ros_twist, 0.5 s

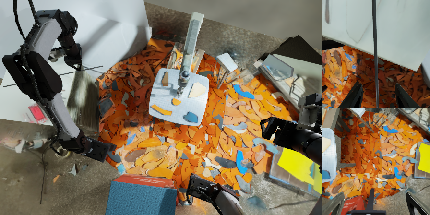R 279 -350 201, 46 1 -89, 2 -100 0, 93. L 356 489 -20, -22 10 -97, 85 51 -14, 49. Camera 109 -34 655, 25 8 -97, 32 -95 0

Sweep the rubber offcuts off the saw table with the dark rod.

right_twist: {linear: {x: 0.000, y: 0.000, z: 0.000}, angular: {x: 0.00, y: 0.00, z: 0.00}}
right_gripper: {position: 0.093}
left_twist: {linear: {x: -0.026, y: 0.009, z: -0.088}, angular: {x: 0.01, y: -0.02, z: 0.01}}
left_gripper: {position: 0.028}
